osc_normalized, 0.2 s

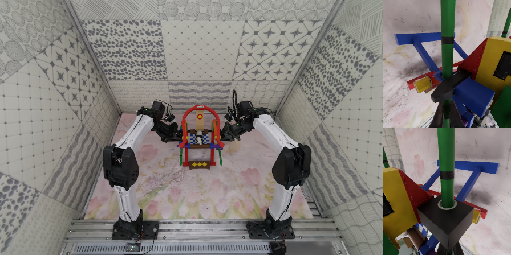R 374 -90 195, 0 71 -71, 0 -71 -71, 8. L 375 108 194, 0 -71 -70, 1 -70 71, 8. Camera -118 57 881, 64 -1 -77, 0 -100 0

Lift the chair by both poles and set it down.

[-0.003, 0.000, 0.045, 0.000, 0.000, 0.000, 1.00, 0.001, 0.000, 0.045, 0.000, 0.000, 0.000, 1.00]
